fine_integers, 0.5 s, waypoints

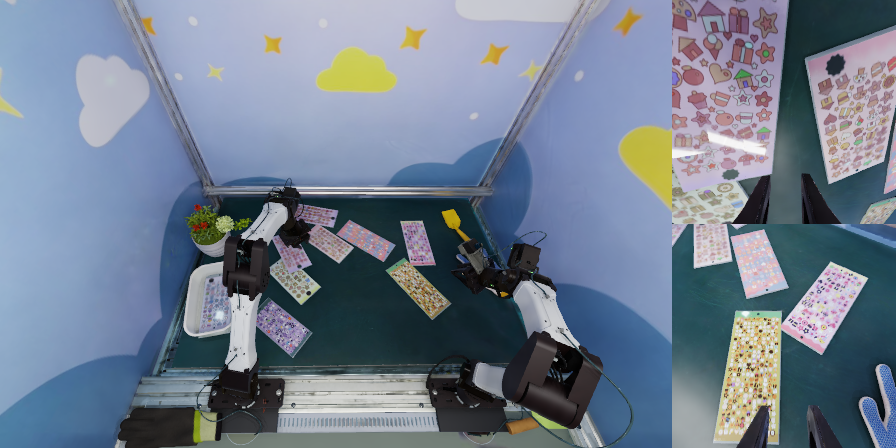R 304 -322 151, 61 44 -66, 58 -82 -1, 28. L 463 177 62, 8 -25 -97, 55 -80 25, 23. Camera -123 65 893, 64 -1 -77, 0 -100 1
30434,-32186,15083,-25276,-7950,-11347,2821,46264,17742,6249,27543,8374,6,2320

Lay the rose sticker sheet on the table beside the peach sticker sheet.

30413,-32200,15107,-25282,-7947,-11361,2766,46794,17675,9762,27312,7921,1061,2366
